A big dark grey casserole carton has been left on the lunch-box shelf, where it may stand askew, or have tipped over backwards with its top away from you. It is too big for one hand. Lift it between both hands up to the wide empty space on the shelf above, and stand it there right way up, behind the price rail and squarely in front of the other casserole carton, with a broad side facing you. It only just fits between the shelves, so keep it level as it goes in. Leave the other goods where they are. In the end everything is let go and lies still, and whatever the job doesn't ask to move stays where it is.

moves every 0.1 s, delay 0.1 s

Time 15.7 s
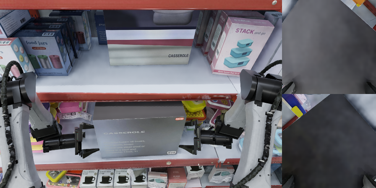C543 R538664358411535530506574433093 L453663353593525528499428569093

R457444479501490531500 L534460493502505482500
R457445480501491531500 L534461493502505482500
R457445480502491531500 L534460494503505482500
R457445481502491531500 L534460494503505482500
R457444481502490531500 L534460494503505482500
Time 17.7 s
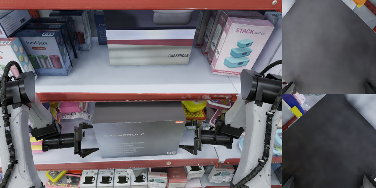C543 R538665358411535529507574433093 L453663353593526528500427569093

R497495499502500504500 L502499501504498497500
R498493502504501506500 L499501503509496497500
R492493499503500507500 L505501500507497496500
R486492495502499508500 L510501497504500495500
R478491488500497510500 L517501492500503494500
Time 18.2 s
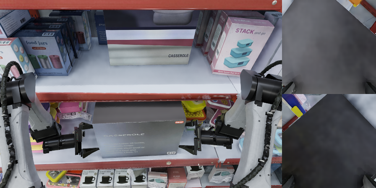C543 R538665358411534530506574433093 L453663353592523531498424565093

R470489481498495512500 L523501486498506494500
R465485478497493515500 L528498482497507493500
R461481473496491518500 L531495479496507492500
R459479470495490519500 L533494476496507491500
R457476468496489521500 L533492476496508490500
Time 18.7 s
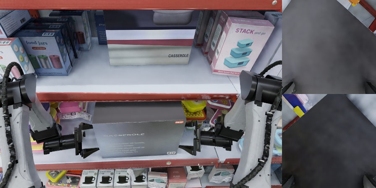C543 R538665358411533532504575434093 L453663353593521531496424565093

R456473465497489522500 L533490476497508490500
R454471464497488524500 L533489475496508489500
R453469462498488525500 L534488474496508489500
R453469463497488525500 L533488476495507489500
R453465465499488526500 L534484479496507488500
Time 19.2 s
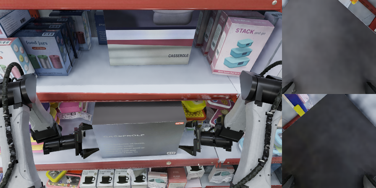C543 R538664358411532532504577436093 L453663353593521530497422563093

R452461466500487528500 L535479482498507487500
R452461466500487528500 L535480481497507487500
R453461467499487528500 L535480481497507487500
R452461467499487528500 L534480481497507487500
R452461467499487528500 L534480482497507487500
